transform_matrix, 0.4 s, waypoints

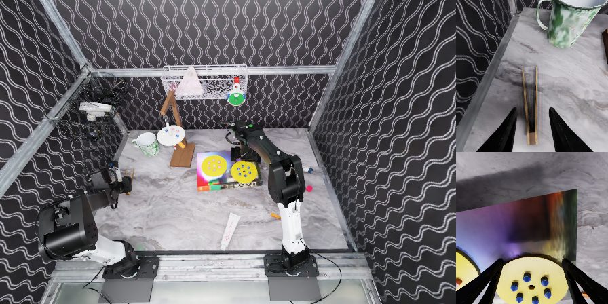R 428 -150 103, 16 -1 -99, -9 -100 0, 90. L 352 426 61, 72 13 -68, 18 -98 0, 45. Camera -126 -70 867, 63 0 -78, -1 -100 -1
right matrix: 0.983 -0.091 0.162 0.428 -0.090 -0.996 -0.012 -0.150 0.162 -0.003 -0.987 0.103; gripper: 0.090
left matrix: 0.668 0.182 0.722 0.352 0.125 -0.983 0.132 0.426 0.733 0.003 -0.680 0.061; gripper: 0.045

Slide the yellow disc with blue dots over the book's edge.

right matrix: 0.987 -0.089 0.137 0.398 -0.088 -0.996 -0.012 -0.141 0.137 0.000 -0.991 0.101
left matrix: 0.668 0.181 0.722 0.352 0.125 -0.983 0.131 0.426 0.733 0.002 -0.680 0.061
